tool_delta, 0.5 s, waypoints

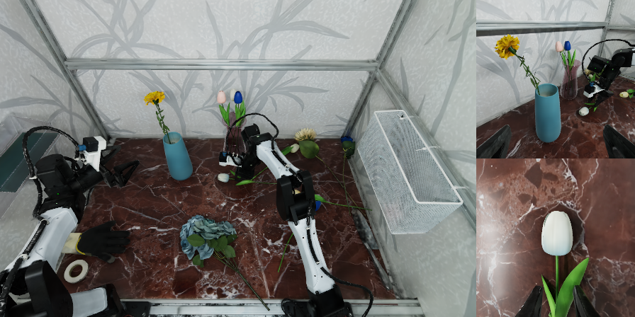R 1 844 606, -42 91 5, 14 1 99, 28. L -344 586 494, 65 10 76, 76 -2 -65, 95. Camera 885, 0 77 64, 100 0 0

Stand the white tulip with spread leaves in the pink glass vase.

R502498530501500500501 L500500500500500500501
